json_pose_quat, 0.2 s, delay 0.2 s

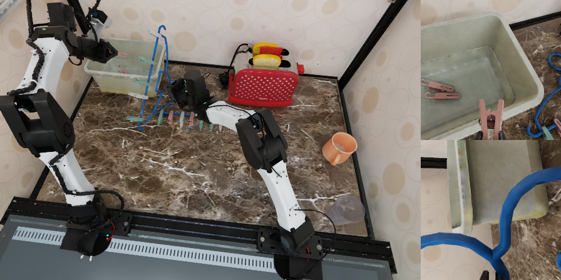R 481 169 129, 53 79 -32, -12 -31 -94, 6. L 506 343 255, 67 -35 -66, -38 -92 11, 12. Camera -148 -47 837, 51 3 -86, 11 -99 3
{"right": {"position": [0.481, 0.169, 0.129], "rotation": [0.550, -0.786, 0.208, -0.190], "gripper": 0.006}, "left": {"position": [0.506, 0.343, 0.255], "rotation": [0.129, 0.897, -0.154, 0.394], "gripper": 0.012}}

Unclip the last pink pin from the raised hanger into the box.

{"right": {"position": [0.481, 0.168, 0.129], "gripper": 0.000}, "left": {"position": [0.590, 0.355, 0.205], "rotation": [0.072, 0.898, -0.143, 0.410], "gripper": 0.000}}
